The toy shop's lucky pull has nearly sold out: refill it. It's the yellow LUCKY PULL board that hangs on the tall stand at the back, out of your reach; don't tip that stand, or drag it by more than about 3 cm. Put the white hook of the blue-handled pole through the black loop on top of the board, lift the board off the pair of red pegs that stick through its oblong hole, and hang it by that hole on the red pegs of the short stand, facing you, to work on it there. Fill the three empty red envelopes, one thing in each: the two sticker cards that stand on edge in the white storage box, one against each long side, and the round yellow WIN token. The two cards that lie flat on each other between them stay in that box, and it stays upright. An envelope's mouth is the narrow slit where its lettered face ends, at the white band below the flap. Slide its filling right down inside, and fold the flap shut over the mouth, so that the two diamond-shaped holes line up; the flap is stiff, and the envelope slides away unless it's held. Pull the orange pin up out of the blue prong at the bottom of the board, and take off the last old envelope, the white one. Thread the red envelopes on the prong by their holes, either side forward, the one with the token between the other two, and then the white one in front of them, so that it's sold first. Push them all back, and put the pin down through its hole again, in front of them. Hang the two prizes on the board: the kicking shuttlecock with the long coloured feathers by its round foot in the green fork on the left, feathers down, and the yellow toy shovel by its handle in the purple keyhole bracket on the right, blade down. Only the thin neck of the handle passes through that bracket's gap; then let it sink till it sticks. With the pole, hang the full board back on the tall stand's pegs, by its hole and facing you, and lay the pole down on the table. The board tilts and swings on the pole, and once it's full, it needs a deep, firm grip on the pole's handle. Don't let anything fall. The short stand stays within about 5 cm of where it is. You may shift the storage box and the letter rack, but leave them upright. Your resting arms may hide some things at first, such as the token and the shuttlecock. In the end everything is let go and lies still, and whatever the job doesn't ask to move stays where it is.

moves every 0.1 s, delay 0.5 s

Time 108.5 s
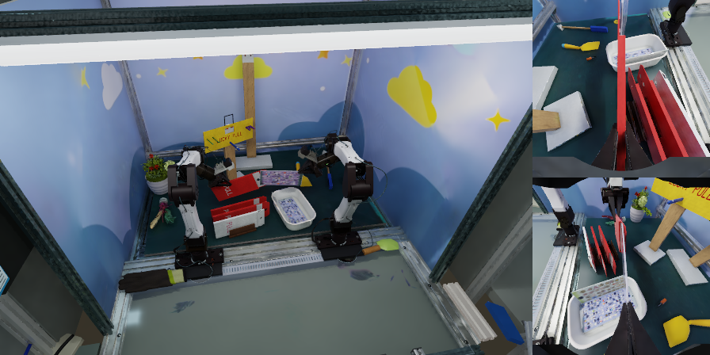C539 R538706516416554505500490600001 L460721511576564513512506401009

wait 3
R497502501
R494503503
R494503504
R493502504
R492501504500500499500
R493501503
R492500502500499500500
R492500501
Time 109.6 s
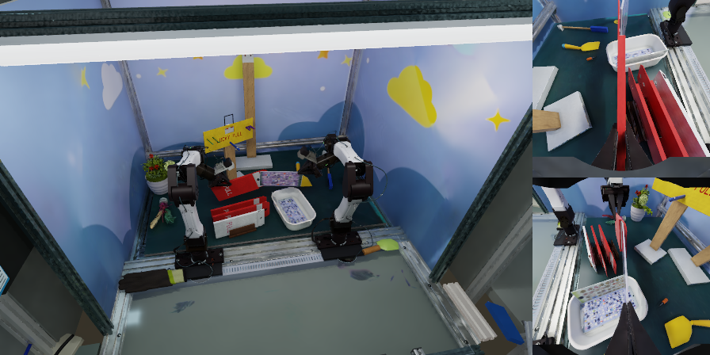C539 R537707516416555505500491600001 L460720511576564513512507401009

R492499500501498501500
R495499500
R497498502
R498498502
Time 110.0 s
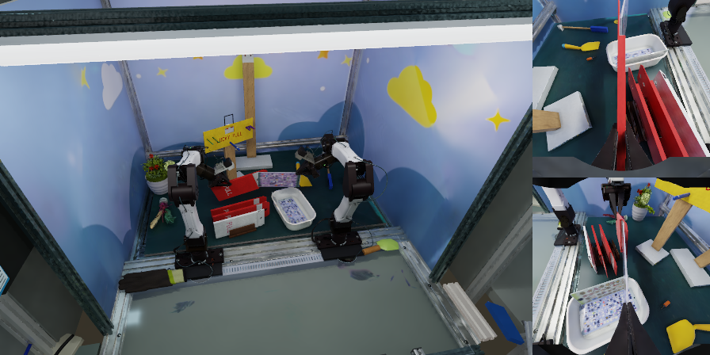C539 R535708516417555503498492600001 L460720511576564513512507401009

R498498502
R498498502
R498498501
R499498501
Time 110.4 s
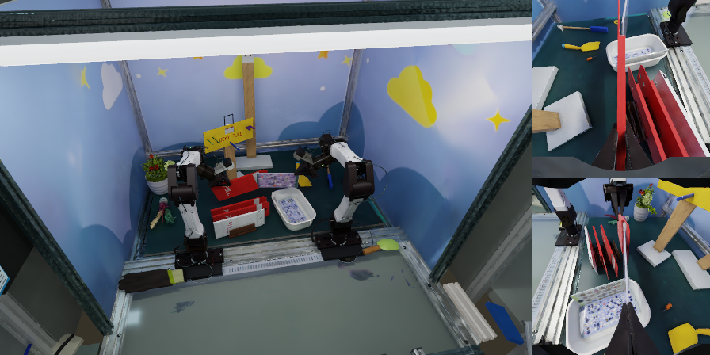C539 R533708516417555501497492600001 L460720511576564513512507401009

hold
hold
hold
hold
hold
